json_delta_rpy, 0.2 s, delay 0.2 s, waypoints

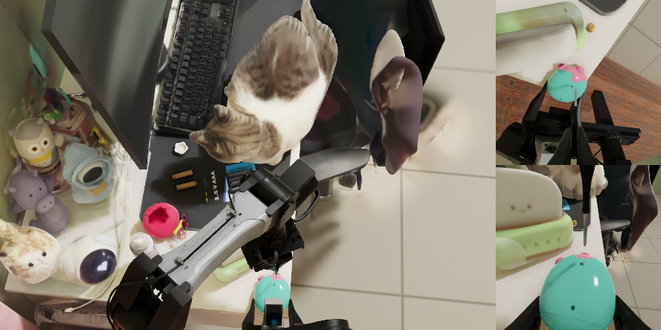R 158 -51 13, 95 -11 -30, -12 -99 0, 68. L 208 -59 127, -19 -10 -98, 26 -96 4, 7. Camera -115 27 1219, 43 -5 -90, -11 -99 0

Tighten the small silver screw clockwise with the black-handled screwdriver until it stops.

{"right": {"position": {"x": -0.2, "y": 0.3, "z": 0.2}, "rotation": {"roll": -0.3, "pitch": 0.1, "yaw": 0.1}, "grip": 0.66}, "left": {"position": {"x": -5.8, "y": 1.6, "z": -0.5}, "rotation": {"roll": -0.9, "pitch": 2.3, "yaw": -0.9}, "grip": 0.00}}
